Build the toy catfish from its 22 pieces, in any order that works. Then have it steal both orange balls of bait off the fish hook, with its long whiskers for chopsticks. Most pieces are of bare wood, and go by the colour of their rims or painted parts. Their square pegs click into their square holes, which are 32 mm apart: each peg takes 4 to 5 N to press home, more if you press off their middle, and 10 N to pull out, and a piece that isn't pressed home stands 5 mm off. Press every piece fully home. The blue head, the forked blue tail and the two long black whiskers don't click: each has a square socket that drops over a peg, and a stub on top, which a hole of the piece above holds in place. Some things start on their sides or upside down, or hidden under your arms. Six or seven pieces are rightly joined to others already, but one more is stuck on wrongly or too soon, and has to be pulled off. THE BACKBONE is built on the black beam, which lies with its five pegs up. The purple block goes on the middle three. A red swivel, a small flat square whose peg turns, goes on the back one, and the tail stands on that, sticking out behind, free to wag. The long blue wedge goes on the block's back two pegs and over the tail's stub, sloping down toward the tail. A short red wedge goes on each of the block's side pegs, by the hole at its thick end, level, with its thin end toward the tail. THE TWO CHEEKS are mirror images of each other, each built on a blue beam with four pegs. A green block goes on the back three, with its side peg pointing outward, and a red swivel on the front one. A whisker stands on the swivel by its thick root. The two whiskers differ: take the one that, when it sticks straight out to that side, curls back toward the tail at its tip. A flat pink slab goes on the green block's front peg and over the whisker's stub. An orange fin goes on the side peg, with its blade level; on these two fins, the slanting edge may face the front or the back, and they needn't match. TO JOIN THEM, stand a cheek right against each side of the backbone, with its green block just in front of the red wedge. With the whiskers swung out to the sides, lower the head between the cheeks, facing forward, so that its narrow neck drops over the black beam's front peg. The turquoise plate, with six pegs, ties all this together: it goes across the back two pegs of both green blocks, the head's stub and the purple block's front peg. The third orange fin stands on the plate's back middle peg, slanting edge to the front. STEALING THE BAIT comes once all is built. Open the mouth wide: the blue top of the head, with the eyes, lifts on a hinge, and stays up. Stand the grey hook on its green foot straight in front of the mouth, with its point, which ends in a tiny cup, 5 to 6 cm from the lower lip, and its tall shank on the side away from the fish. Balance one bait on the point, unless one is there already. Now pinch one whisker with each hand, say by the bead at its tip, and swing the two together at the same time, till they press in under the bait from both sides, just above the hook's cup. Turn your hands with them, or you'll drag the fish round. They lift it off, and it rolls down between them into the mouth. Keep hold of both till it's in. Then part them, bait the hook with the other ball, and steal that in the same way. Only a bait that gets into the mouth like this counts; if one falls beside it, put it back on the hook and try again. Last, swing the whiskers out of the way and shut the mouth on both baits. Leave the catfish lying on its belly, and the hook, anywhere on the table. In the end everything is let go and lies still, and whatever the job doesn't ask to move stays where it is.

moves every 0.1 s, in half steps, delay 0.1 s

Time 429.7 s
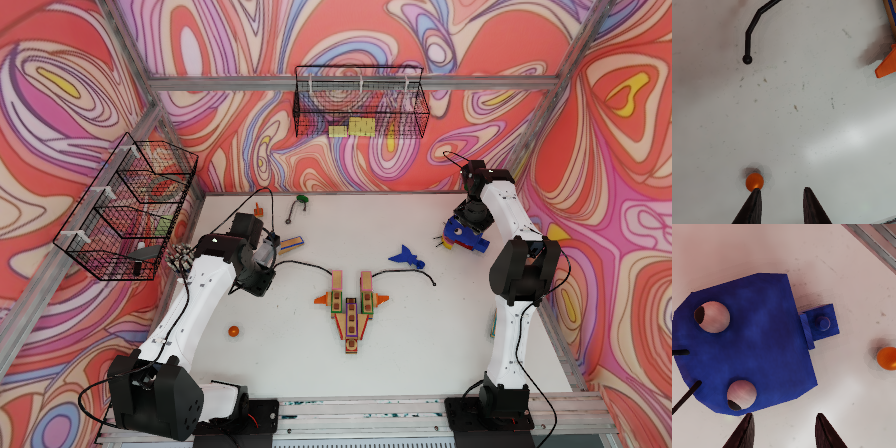C551 R606694402521597513576492436042 L450682345505597524591506458026

R526494499478384515507
R526494499484382514500
R526498499490382515500
R524498499494380517500
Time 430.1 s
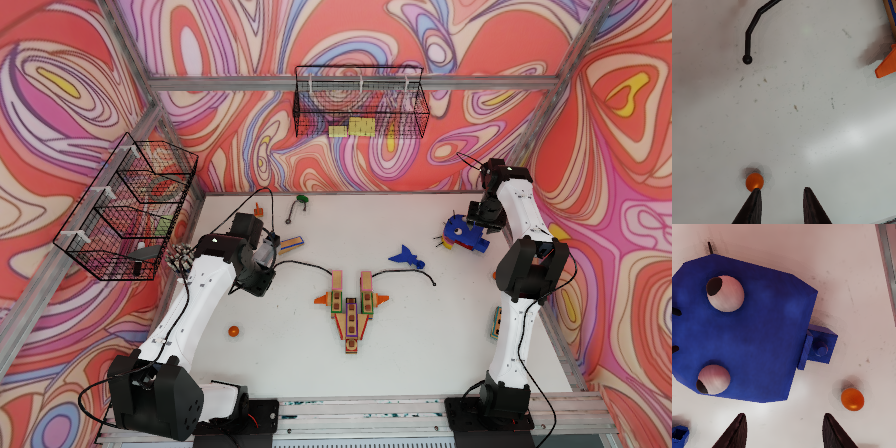C551 R611694401510599511597492477047 L450682345505597524591506458026

R525500503500380516500
R523502505506380517500
R520512502510382517500
R521518504516382518500
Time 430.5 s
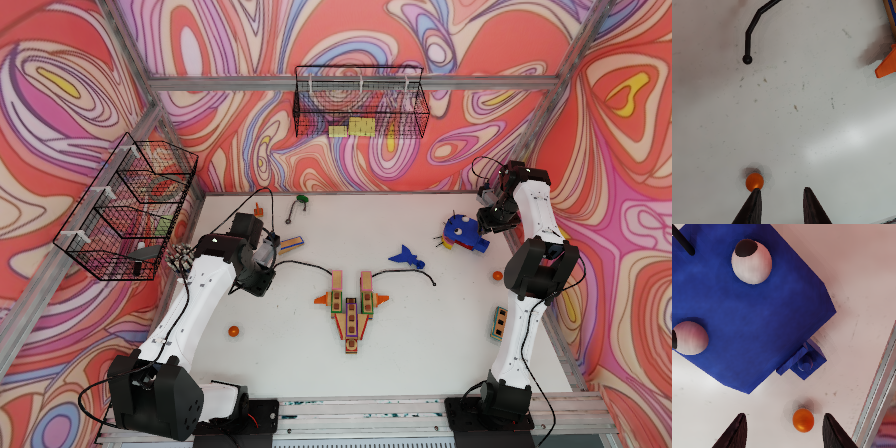C551 R617696400497599511596499529047 L450682345505597524591506458026

R517524506520388516500
R515534508524392515500
R500540514521420512500
R488542521519448510500
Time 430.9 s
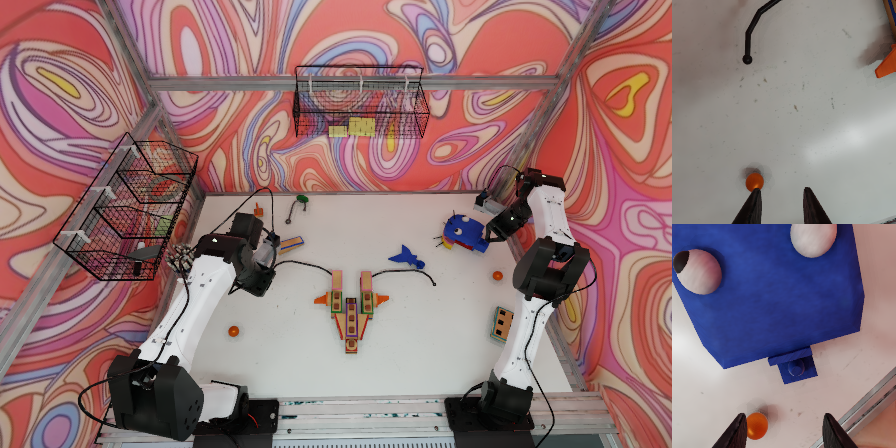C551 R621700399486598512572502569047 L450682345505597524591506458026

R484530522515470508500
R491514523515482506500
R492500521513488505500
R492498515509492505500
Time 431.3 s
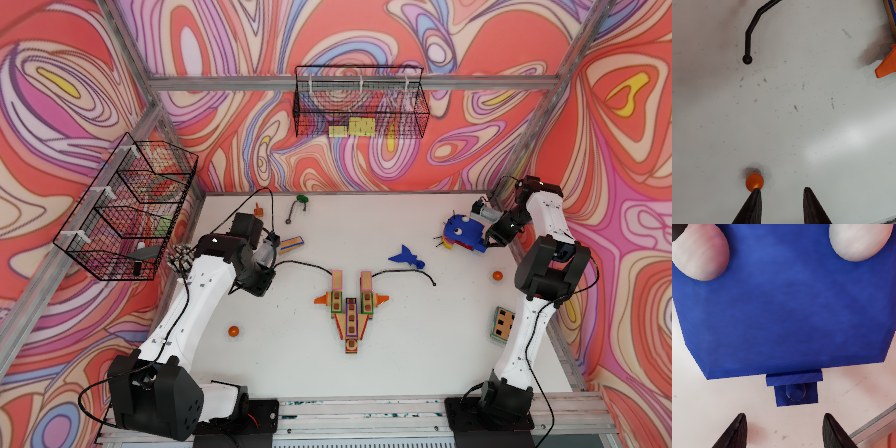C551 R621705400484598513565501576047 L450682345505597524591506458026

R491498511507492507500
R491498509507494507500
R491498509507494507500
R491496509507494507500
